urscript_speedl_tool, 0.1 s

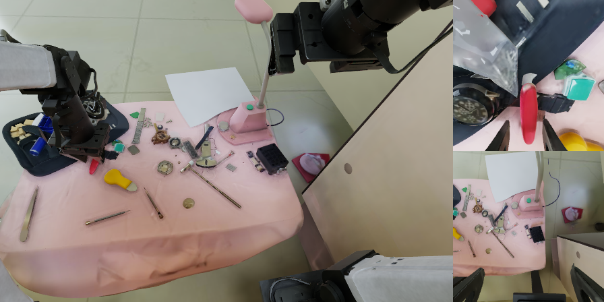R 133 214 305, -9 88 47, 98 -1 19, 92. L -255 514 322, 0 100 -1, 100 0 -2, 32. Camera 531, 8 81 58, 100 -10 0

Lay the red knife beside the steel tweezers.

speedl(in_tool([0.000, 0.000, 0.000, 0.00, 0.00, 0.00]), a=5) # right
rq_move(0) # right
speedl(in_tool([0.000, 0.000, 0.000, 0.00, 0.00, 0.00]), a=5) # left
rq_move(176) # left
